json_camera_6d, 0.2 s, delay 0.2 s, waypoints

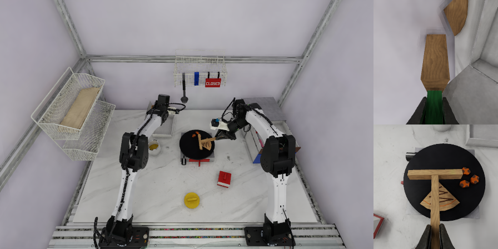R 161 69 938, -64 53 55, -7 -76 65, 11. L -174 -109 1089, -28 -29 92, -17 95 25, 17. Camera 890, 1 -65 -76
{"right": {"position": [0.161, 0.069, 0.938], "rotation": [-0.763, -0.380, -0.523, -0.068, -0.757, 0.649], "gripper": 0.011}, "left": {"position": [-0.174, -0.109, 1.089], "rotation": [0.945, 0.091, 0.316, -0.174, 0.954, 0.246], "gripper": 0.017}}

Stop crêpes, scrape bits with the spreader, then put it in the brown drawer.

{"right": {"position": [0.162, 0.070, 0.939], "rotation": [-0.764, -0.376, -0.524, -0.071, -0.758, 0.648], "gripper": 0.000}, "left": {"position": [-0.178, -0.108, 1.083], "rotation": [0.941, 0.067, 0.331, -0.160, 0.952, 0.260], "gripper": 0.000}}
